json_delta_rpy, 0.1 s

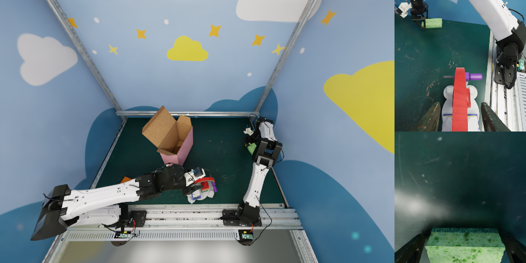R 460 -482 14, 0 2 -100, 33 -94 -2, 91. L 135 -79 190, 21 -82 -54, -97 -26 1, 50. Camera -52 -56 800, 63 -2 -78, -1 -100 2

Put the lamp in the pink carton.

{"right": {"position": {"x": 0.5, "y": 0.0, "z": -0.1}, "grip": 1.00}, "left": {"position": {"x": 0.4, "y": -0.2, "z": 0.0}}}
